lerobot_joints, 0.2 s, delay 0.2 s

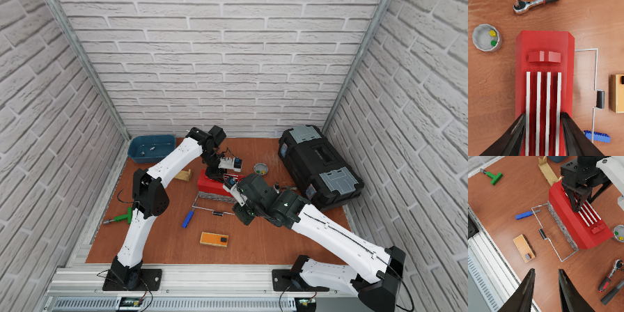R joints 51 63 62 -50 1 0, 192 -74 228, 40 47 -79, 76 -65 0, 32. L joints -34 134 133 -79 20 64, 372 -17 144, -7 -37 -93, -98 19 -1, 42. Camera -123 -59 886, 64 0 -77, 0 -100 1
{"right_j1.pos": 50.9, "right_j2.pos": 63.5, "right_j3.pos": 61.9, "right_j4.pos": -50.3, "right_j5.pos": 1.0, "right_j6.pos": 0.3, "right_grip.pos": 37, "left_j1.pos": -34.3, "left_j2.pos": 134.0, "left_j3.pos": 132.6, "left_j4.pos": -79.4, "left_j5.pos": 19.9, "left_j6.pos": 64.0, "left_grip.pos": 48}

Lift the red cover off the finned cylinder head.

{"right_j1.pos": 50.9, "right_j2.pos": 63.5, "right_j3.pos": 61.9, "right_j4.pos": -50.3, "right_j5.pos": 1.0, "right_j6.pos": 0.3, "right_grip.pos": 37, "left_j1.pos": -33.5, "left_j2.pos": 122.2, "left_j3.pos": 131.4, "left_j4.pos": -79.0, "left_j5.pos": 19.8, "left_j6.pos": 64.9, "left_grip.pos": 0}
